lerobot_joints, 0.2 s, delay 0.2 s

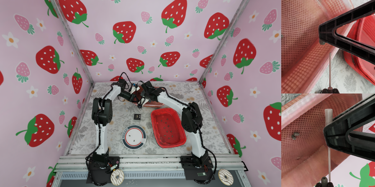R joints 39 123 107 -35 10 -112, 460 30 135, 59 26 -77, 36 76 54, 6. L joints -12 127 106 -60 53 28, 419 81 119, -7 -80 -59, -66 -40 63, 4. Camera -124 63 878, 63 0 -77, -1 -100 0
{"right_j1.pos": 38.8, "right_j2.pos": 123.0, "right_j3.pos": 107.0, "right_j4.pos": -34.8, "right_j5.pos": 9.7, "right_j6.pos": -111.9, "right_grip.pos": 6, "left_j1.pos": -12.0, "left_j2.pos": 126.8, "left_j3.pos": 105.6, "left_j4.pos": -59.5, "left_j5.pos": 52.9, "left_j6.pos": 27.6, "left_grip.pos": 5}

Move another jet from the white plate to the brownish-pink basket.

{"right_j1.pos": 38.5, "right_j2.pos": 121.7, "right_j3.pos": 106.6, "right_j4.pos": -34.5, "right_j5.pos": 9.0, "right_j6.pos": -112.1, "right_grip.pos": 2, "left_j1.pos": -12.0, "left_j2.pos": 126.8, "left_j3.pos": 105.6, "left_j4.pos": -59.5, "left_j5.pos": 52.9, "left_j6.pos": 27.6, "left_grip.pos": 0}
